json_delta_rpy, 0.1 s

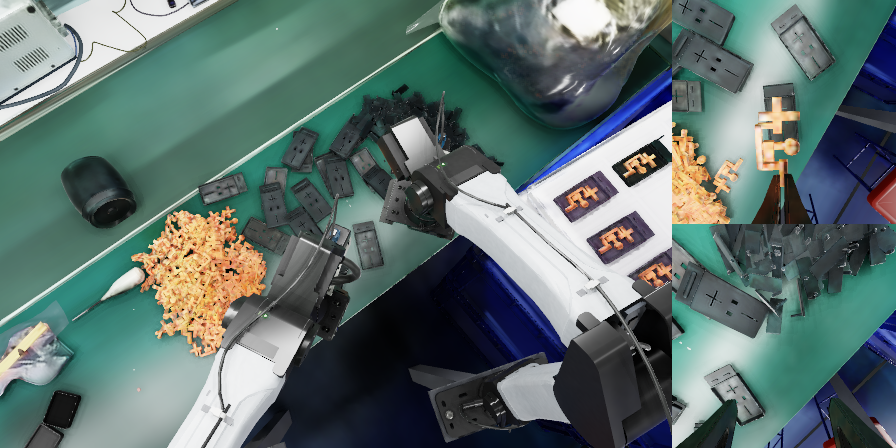R 318 -193 88, 14 -10 -99, -56 -83 1, 67. L 238 -1 111, 21 -24 -95, -68 -73 4, 5. Camera 152 -2 779, 27 -8 -96, -31 -95 0

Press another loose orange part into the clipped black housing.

{"right": {"grip": 0.74}, "left": {"position": {"x": -2.7, "y": -1.7, "z": -12.4}, "rotation": {"roll": 0.3, "pitch": 0.1, "yaw": 0.3}, "grip": 0.02}}
